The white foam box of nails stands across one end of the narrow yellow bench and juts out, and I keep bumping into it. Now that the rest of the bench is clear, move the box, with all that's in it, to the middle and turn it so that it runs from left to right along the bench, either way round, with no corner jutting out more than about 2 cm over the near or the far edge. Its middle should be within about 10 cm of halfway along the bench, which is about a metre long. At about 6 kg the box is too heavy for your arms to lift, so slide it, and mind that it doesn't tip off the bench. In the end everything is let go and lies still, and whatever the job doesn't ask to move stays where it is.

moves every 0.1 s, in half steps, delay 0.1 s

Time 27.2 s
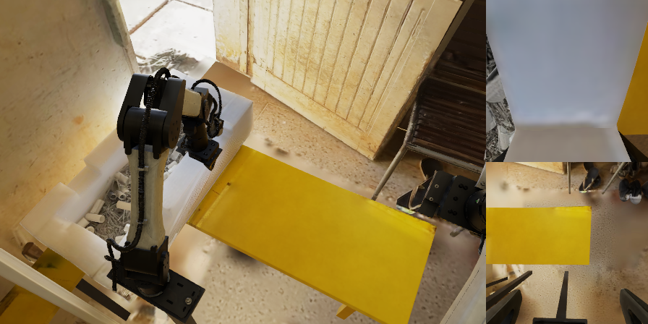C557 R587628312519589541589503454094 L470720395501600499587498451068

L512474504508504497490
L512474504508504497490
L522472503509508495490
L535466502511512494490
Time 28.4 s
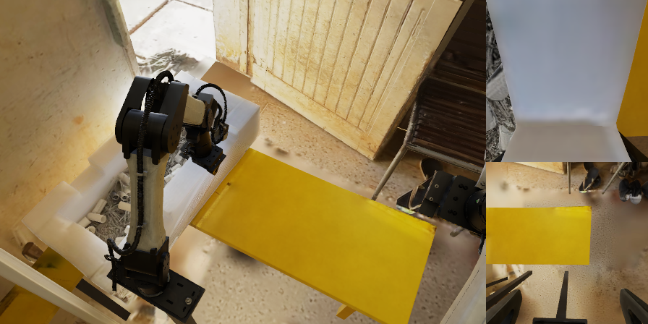C557 R587628312519589541589503454094 L473720391501600504584501446068

L630430483518550468490
L627432474516550469490
L626432472515548469490
L622434478514546467490
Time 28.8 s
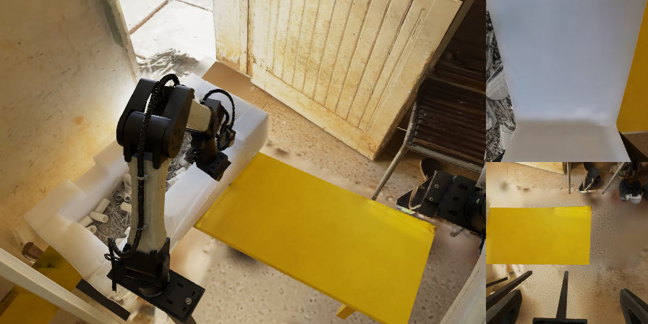C557 R587628312519589541589503454094 L477720386501600504581502441068

L619434481513544466490
L617438482513542466490
L618444479513542464490
L620444474512542462490
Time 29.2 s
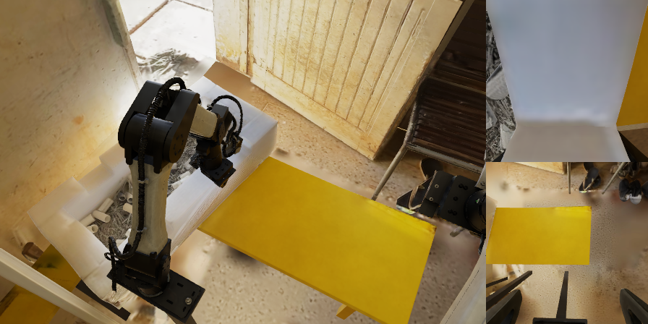C557 R587628312519589541589503454094 L480720382500600504577502436068

L620446472512544462490
L619442470512544462490
L620444472511542460490
L614442481509540461490
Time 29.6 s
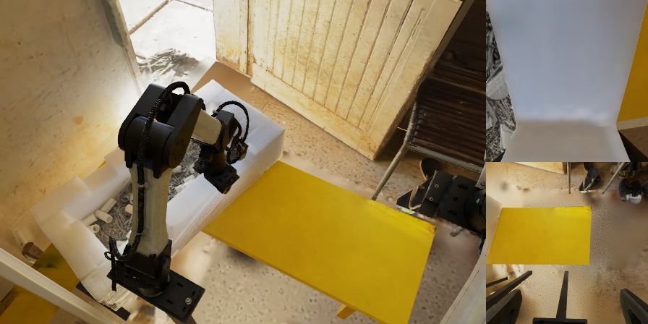C557 R587628312519589541589503454094 L483720377501600504573502431068

L611444484509538461490
L610442486509536461490
L609442484509536461490
L610444482507536461490
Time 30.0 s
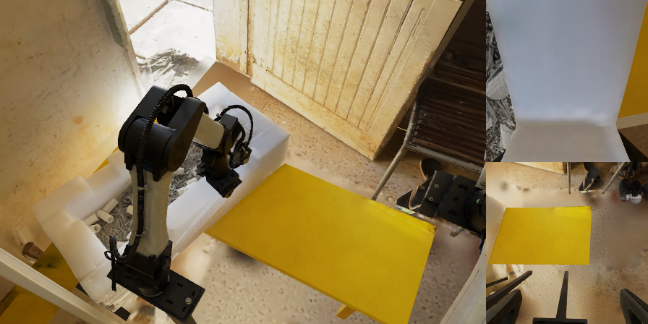C557 R587628312519589541589503454094 L485720374501600504571502429068

L610444482509538459490
L610450482509538459490
L608452487509536459490
L605454492507534459490
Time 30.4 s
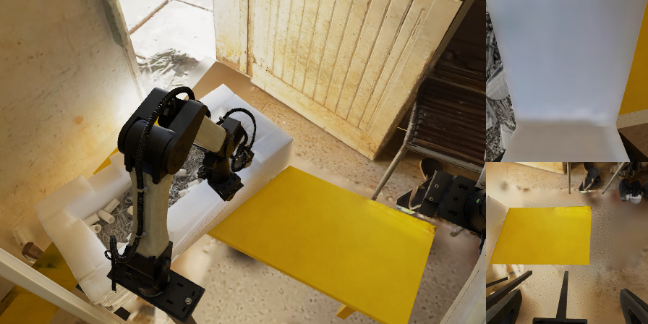C557 R587628312519589541589503454094 L486720372501600504569502427068

L602458494507534459490
L602458494507534459490
L602458495507534459490
L602456495507534459490
L602456495507534459490
L602454495507534459490
L602454495507534459490
L602452495507534459490
L602452495507532459490
L602452495507534459490
L602452494507534459490
L602452495507534459490
L602454495507534459490
L602452495507532459490
L552476496503516480526
L499498498500500500526
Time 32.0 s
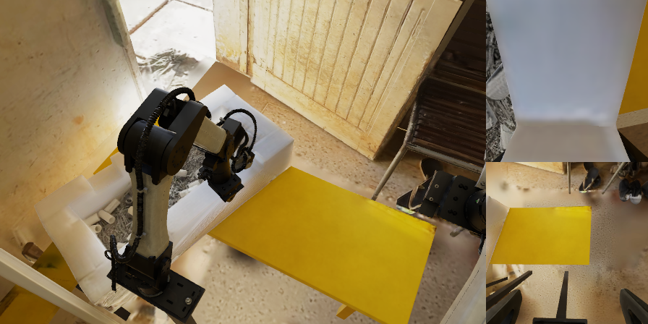C557 R587628312519589541589503454094 L486720372502600504568502427069

R487506507499492498500 L501486497500500500524
R474512516499482496500 L488478502
R451524530497466492500 L488454502
R434526541500454487500 L486430503
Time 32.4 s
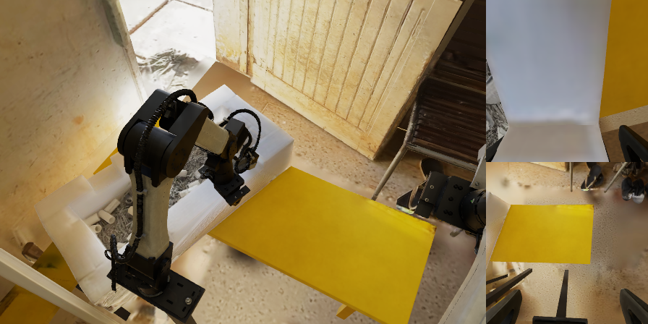C557 R585630313516590540591503458094 L488719370503600504566501425093

R414530552500438481500 L469406507
R403532560502428476500 L452394509498494501500
R397538569501422474500 L422404502496496501500
R398542570503420473500 L404420494492498503500
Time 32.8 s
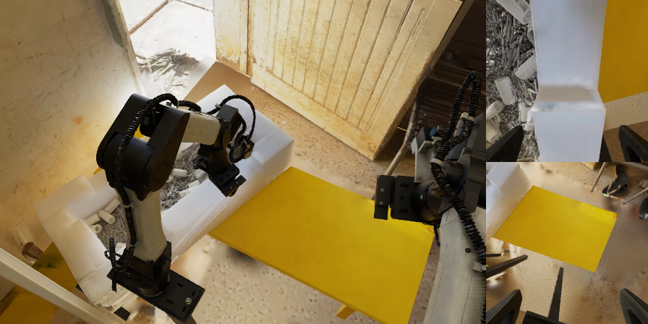C557 R568638321505591541600498491094 L484706372504600507568502427093

R403544573503420473500 L390442484491502503500
R402550577501420474500 L386454483491506503500
R401556580499418475500 L386466483492508503500
R399562580499418475500 L386472483494510500500
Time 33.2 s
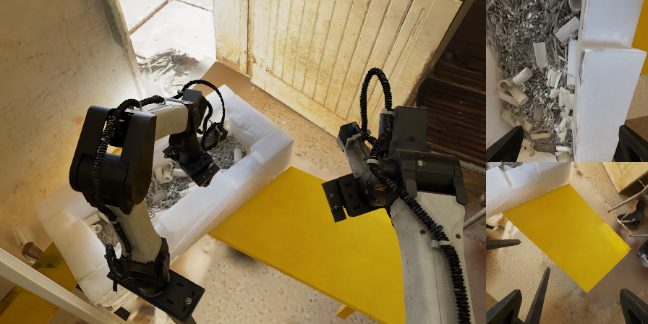C557 R550645331496592540593489535094 L467696372502600506571503430093

R398562577499416475500 L388480483494510500500
R398562577502416476500 L388486483494510500500
R396562577500414477500 L390490484495512498500
R395556580503414478500 L390490488497512497500
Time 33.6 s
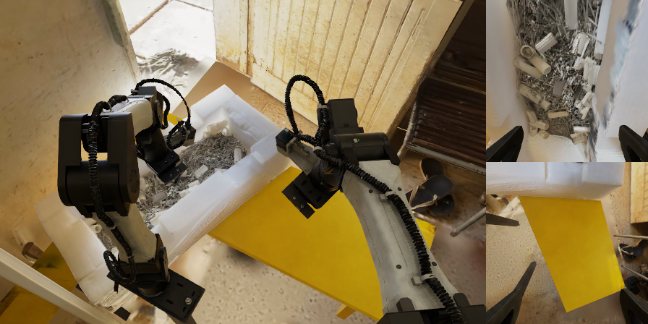C557 R533658341489594532568484571094 L447694371501600503572502431093

R392548585505412479500 L390490495499512496500
R391548581506410481500 L392494500499512496500
R391554577504410482500 L393504498496512495500
R391562571502410482500 L394514495494512494500
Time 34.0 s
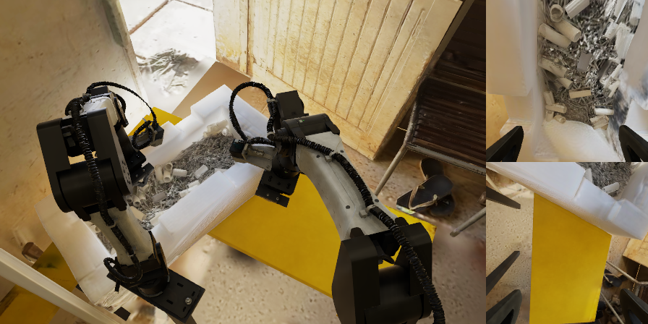C557 R516669352486596523529481594094 L427693370499600505572504431093

R392570566500408483500 L394516493494512494500
R392576560496408482500 L394516495494512494500
R399586549493406481500 L394520493495510493500
R406596535488406479500 L395524493495510493500
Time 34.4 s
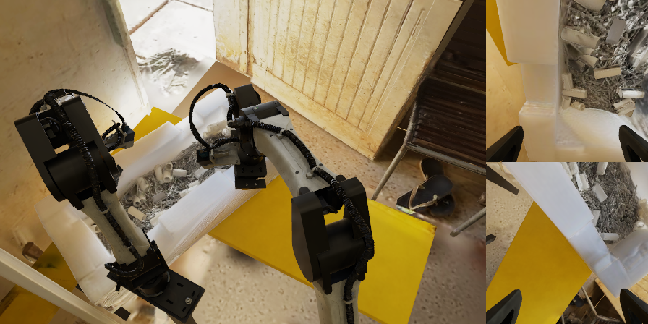C557 R498681367485597519485478596094 L408694369499600503572503430093

R429598510486416478500 L407528490494510494500
R448596497484424478500 L421530492495508493500
R476580479483440481500 L446530492495508493500
R492564477486450484500 L463532492495506493500
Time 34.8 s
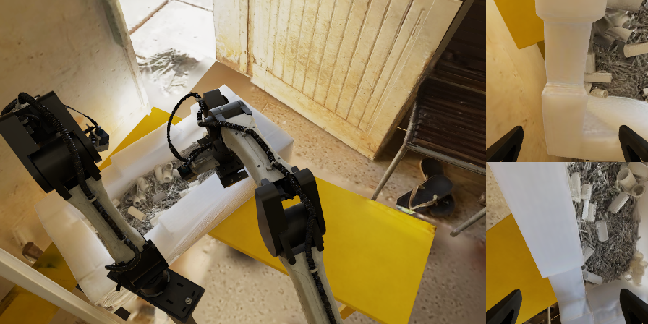C557 R484696374486598513447482583094 L393697369499600503570503429093

R504540471486468486500 L481526494495506493500
R506522475488480489500 L489518498496504495500
R505512477490488491500 L493512498
R505512477491492493500 L493510498
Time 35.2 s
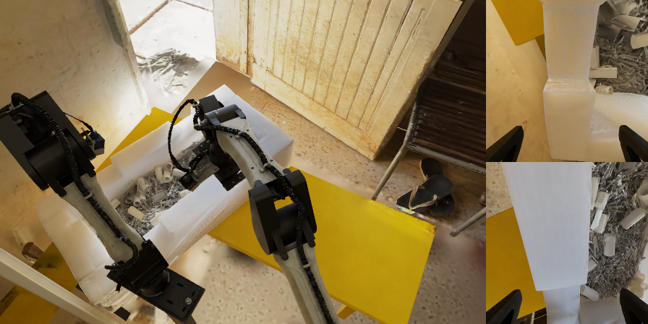C557 R483700374488599509435485574094 L390700368500600501569501427093

R506516475488494491500 L493510498
R506518475488496491500 L493510498
R505516477489496493500 L494510496
R505512483492498494500 L500508494
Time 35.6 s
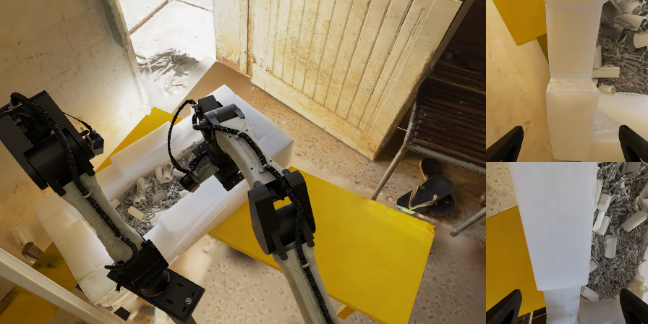C557 R484701372489599507433487573094 L389700369500600501568501427093

R506506492 L502504495
R504500499 L504500499
R501498502 L504500499
R501498502 L504500499
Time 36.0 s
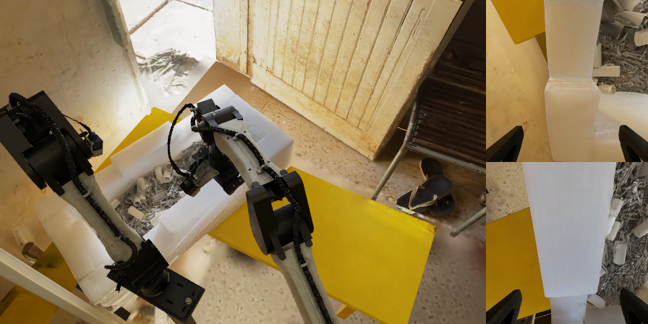C557 R484702370491600504432491573094 L389701368501600501569500427093

L504500499
hold
hold
hold
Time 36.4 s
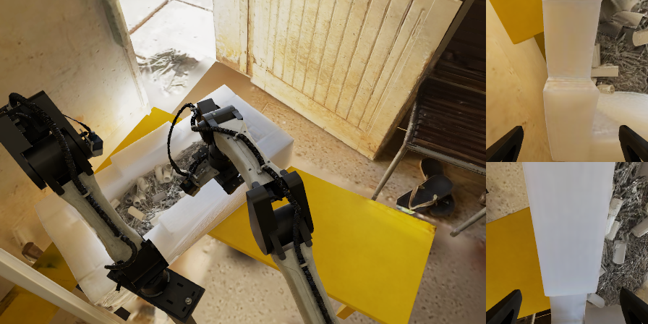C557 R484702370491600504432491573094 L389701368501600500569499427093

hold
R484518503503502501500 L495522498
R470538506503502503500 L488542496503500497500
R470556504501502502500 L488560496
R473572503 L490568501
R484572502498504501500 L492570507508500504500
R500500500500500500500 L500500500500500500500
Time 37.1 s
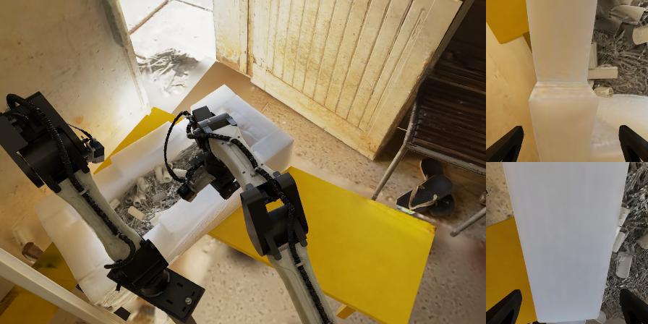C557 R481709370492600503431492572094 L389707366505600497568495427093

R500500500 L500500500
R500494500 L500488500
R500494500 L499490503
R500494500 L499490503
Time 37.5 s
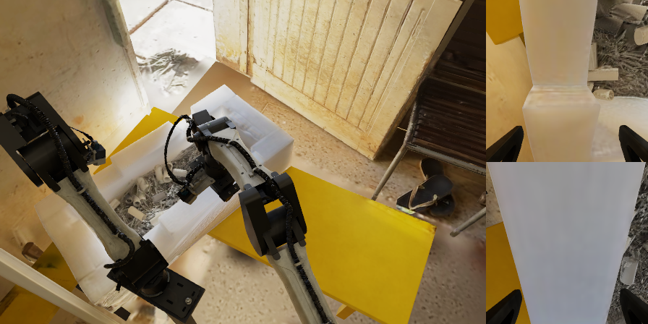C557 R481711370492600502431493572094 L390709366505600497568494427093

R498494501 L493490505
R496494499 L488490508504500505500
R494494500500504500500 L484490514506500506500
R491494499 L477492519510500509500
R489494500 L474492522510500511500
R491500499 L474498522510500511500
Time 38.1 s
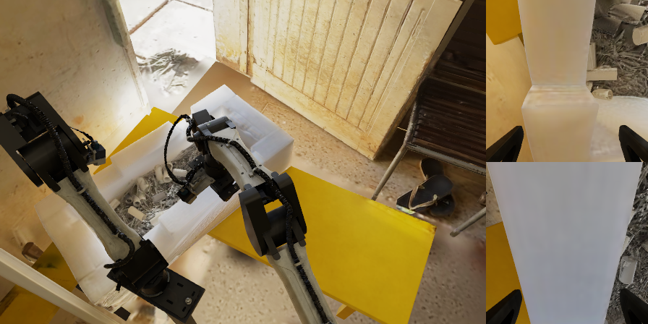C557 R481711370492600503431492572094 L390708365506600496568493427093

R494508496 L474504522510500511500
R498516494 L474508522510500511500
R498522494496504499500 L474514522510500511500
R498526494496504499500 L474520522510500511500
R498530494496504499500 L475524519510500509500
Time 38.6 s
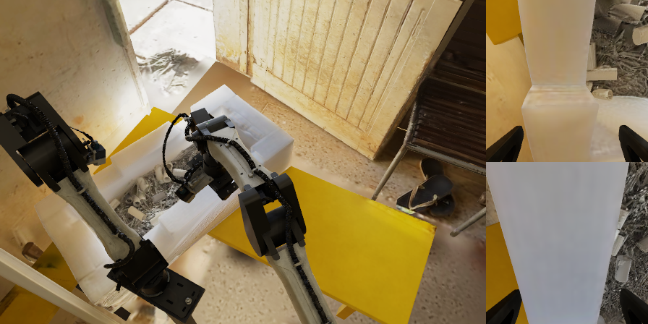C557 R480710370491600503431492572094 L390708365506600496568493427093

R498532494496504499500 L475530519510500509500
R499532496 L475536519510500509500
R497534497 L475542519510500509500
R497536497 L475548519510500509500
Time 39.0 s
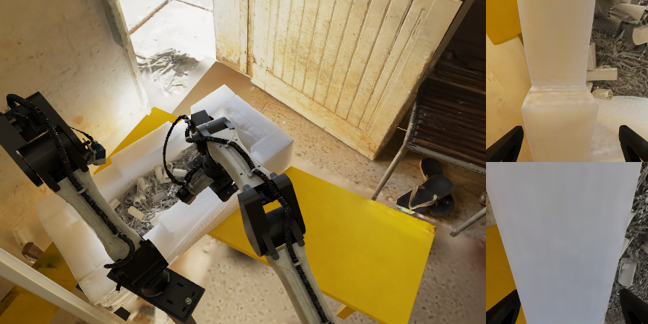C557 R480712370492600502431493572094 L390709365506600496568493427093

R500500500500500500500 L500500500500500500500
R500500500 L500500500
L498494501
L498494501
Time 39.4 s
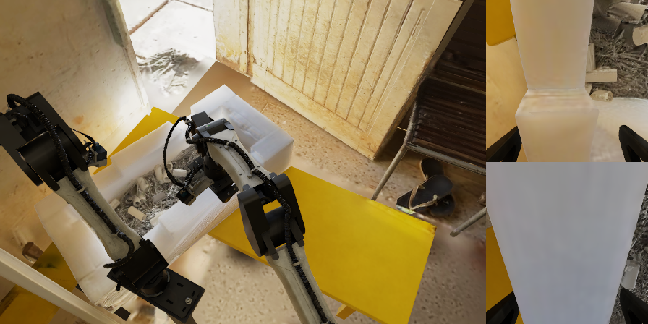C557 R480713370492600502431493572094 L390710365507600496568492427093

L514480516
L528466530
L545456550503498503500
L560448566508498504500
L561446565510496505500
L558446567512494504500
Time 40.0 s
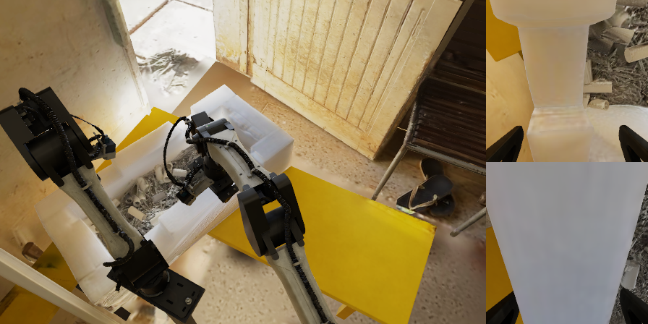C557 R480713370492600502431493572094 L397708371507600494566491425093

L551448567515492505500
L549454565515492505500
L542460553514492504500
L536462547514492504500
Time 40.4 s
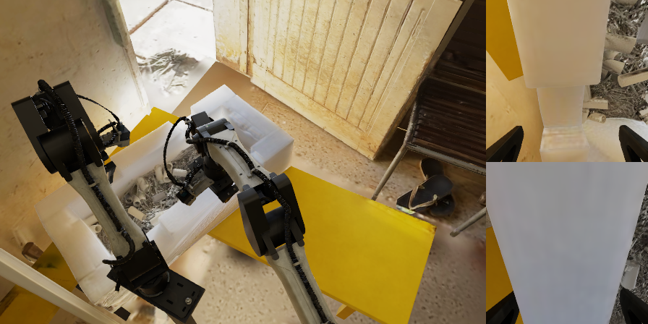C557 R480713370492600502431493572094 L405705379506600496566493425093

L528464543514492504500
L525466540515492505500
L522468539515494505500
L518470538515494505500
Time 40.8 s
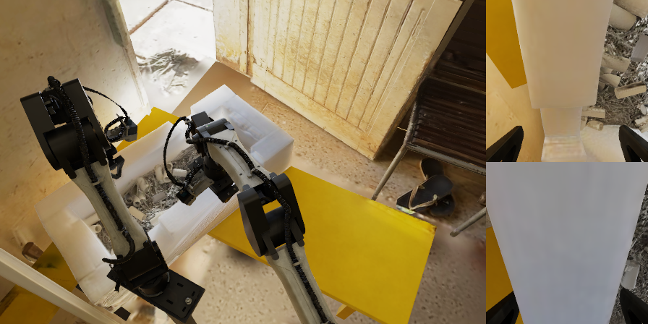C557 R480713370492600502431493572094 L409705383506600497567494426093

L515470535515496505500
L513470538515496505500
L514472540515496505500
L512472540515498505500
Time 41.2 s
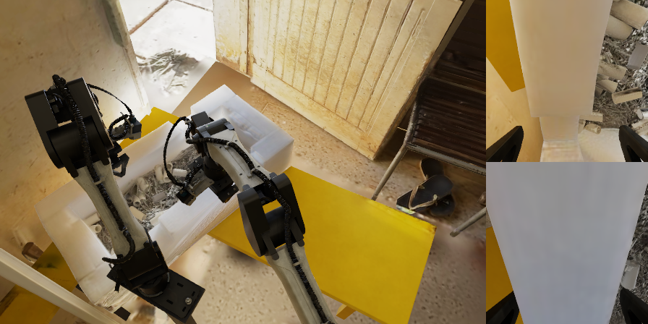C557 R480713370492600502431493572094 L411705384505600497568494427093

L508474533514498504500
L506476528514498504500
L504478524512496504500
L504478524512496504500
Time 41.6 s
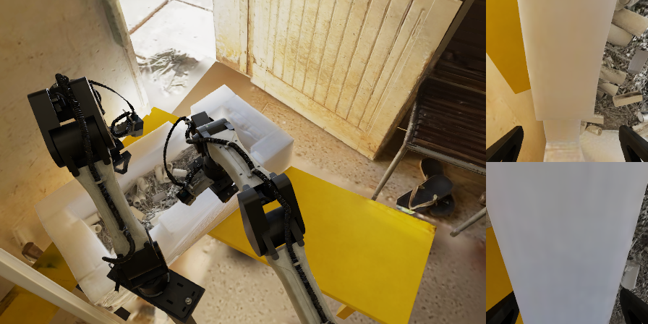C557 R480713370492600502431493572094 L412704386505600498568495427093

L504478524512498504500
L502478523512498504500
L499480522511500502500
L497484516510500503500
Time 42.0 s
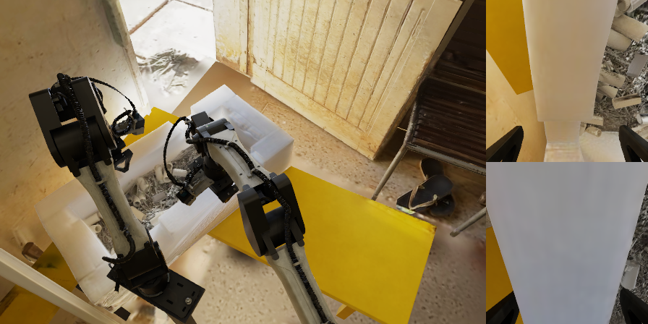C557 R480713370492600502431493572094 L413703387504600500569497427093

L497494510
L498500505
hold
hold
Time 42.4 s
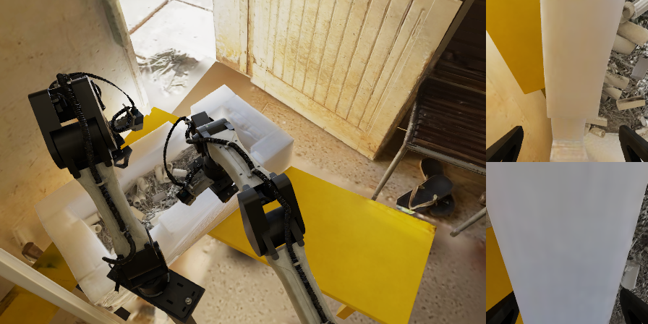C557 R480713370492600502431493572094 L412701389503600504569501427093

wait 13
R504508511503502501500 L507522502497500499500
R509514520503504503500 L513542506495500498500
R509522520 L513562506
R505528515 L511582500494498496500
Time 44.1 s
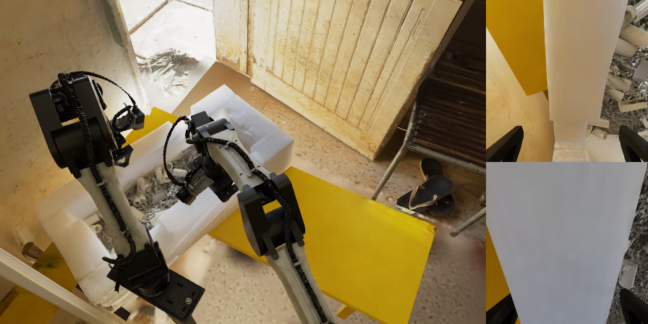C557 R480713370491600503431492572094 L413702391503600505568502427093

R505534509 L506590494494498496500
R508540504497502499500 L506590492494498496500
R507546502 L504580494
R510550499493502498500 L504576494
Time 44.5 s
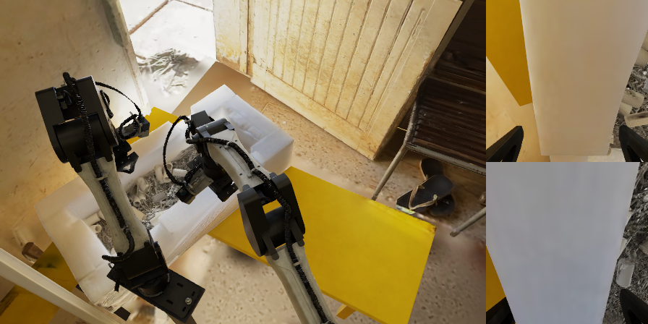C557 R480713371491600504431491572094 L414711391504600504568500426093

R511552496492502496500 L507566489
R511552494492502496500 L508556487
R509542497495502498500 L507542489
R507532502 L507534489495498498500
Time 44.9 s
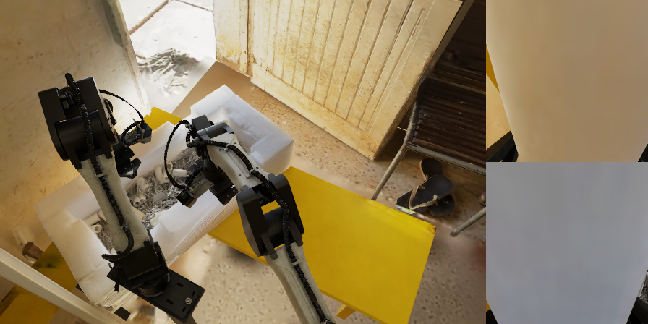C557 R480717370492600502431493572094 L414717391503600505568501426093

R507530502496502499460 L507530489495498498460
R508530499495502498460 L507530485492498496460
R503526503498502501460 L508530482492496496460
R495524510501502504460 L497528492496496499460
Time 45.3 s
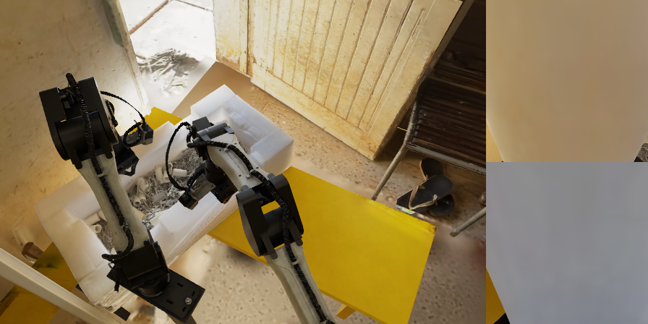C557 R482718369495600499431497572068 L415718390505600504567500426058

R497524510501502504460 L497528492496496499460
R497524510501502504460 L498528494496496499460
R507508508493506498490 L509516497497498497490
R518492504488508496490 L522506501499500496490
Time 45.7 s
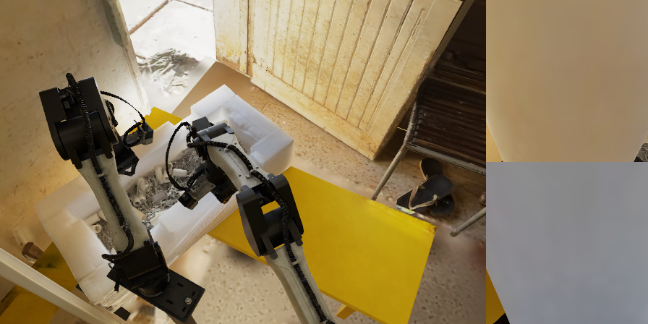C557 R482718369495600499431497572069 L415718390505600504567500426058

R516492503490508497490 L522508501
R516492503495506498490 L520508501
R514490504 L520508501
R513490506 L520508501
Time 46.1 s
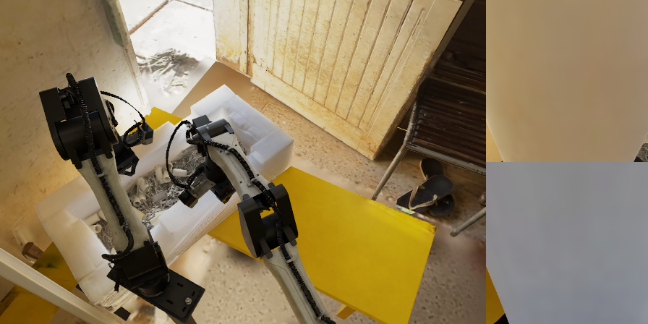C557 R482718369495600495431501573068 L415718390505600504567500426058

R513490506 L518508502
R513490506 L520508501
R513490506 L520508501
R513490506 L520508501
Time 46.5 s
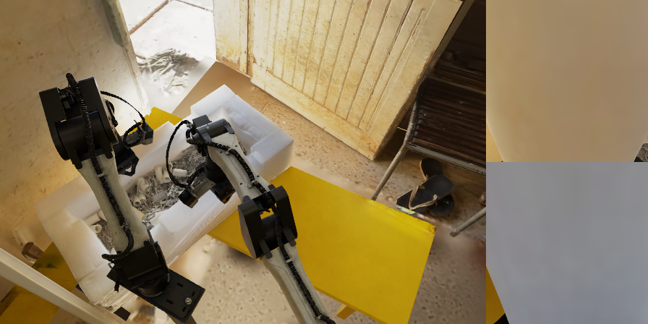C557 R482718369495600494432501573068 L415718390505600504567500426058

R513490506 L518508502
R521486505504510501490 L529504509500504494490
R529478503509514501490 L540498516502508493490
R539472497504518501490 L554492521503512490490
R549464493499524498490 L568486529504518488490
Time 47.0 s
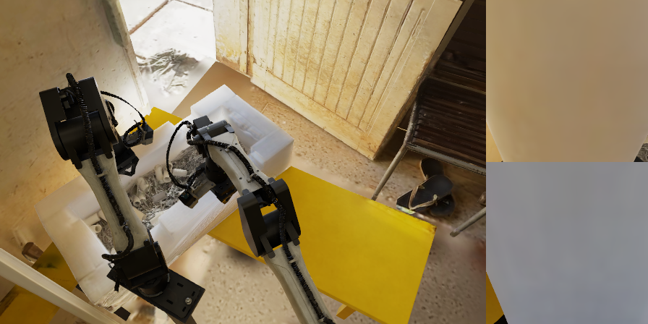C557 R482718369494600497432498573068 L415718390504600504567500426058

R562456484487530494490 L585480536505524485490
R572450476482536492490 L598474542508528482490
R582444469480542490490 L615468548510534480490
R593438458478548491490 L630464554512542474490
